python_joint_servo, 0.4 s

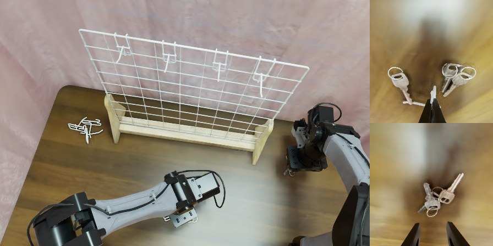R joints -9 93 57 -54 1 -9, 263 -348 50, -1 0 -100, 1 -100 0, 36. L joints -65 108 71 -54 1 -2, 140 13 33, 0 2 -100, -89 -45 -1, 2. Camera 16 2 947, 40 -1 -92, -1 -100 1
right.servo_j([-0.154, 1.624, 1.003, -0.949, 0.010, -0.164])
right.gripper.move(0.036)
left.servo_j([-1.140, 1.881, 1.243, -0.941, 0.010, -0.041])
left.gripper.move(0.002)

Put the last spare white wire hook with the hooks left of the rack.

right.gripper.move(0.035)
left.servo_j([-1.145, 1.802, 1.286, -1.053, 0.015, -0.044])
left.gripper.move(0.000)
